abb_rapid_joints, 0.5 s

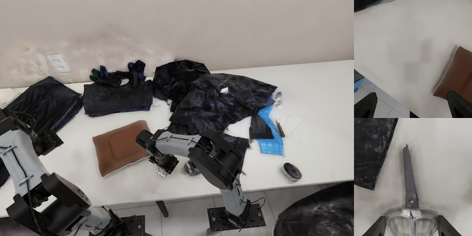R joints 50 113 74 -51 3 89, 232 31 18, 3 -4 -100, -63 -78 1, 66. L joints 42 88 86 -69 0 1, 252 452 212, 24 21 -95, 66 -75 0, 89. Camera -82 -14 837, 57 -3 -82, -9 -100 -3
T_ROB_R: MoveAbsJ [49.8,113.1,73.8,-51.3,2.9,88.8], vmax, fine, tool0;
T_ROB_R: g_MoveTo 65.9;
T_ROB_L: MoveAbsJ [41.7,88.2,86.1,-69.2,0.3,0.6], vmax, fine, tool0;
T_ROB_L: g_MoveTo 89.0;

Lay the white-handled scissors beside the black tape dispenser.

T_ROB_R: MoveAbsJ [49.9,113.2,73.5,-51.3,3.9,89.4], vmax, fine, tool0;
T_ROB_R: g_MoveTo 55.2;
T_ROB_L: g_MoveTo 89.7;
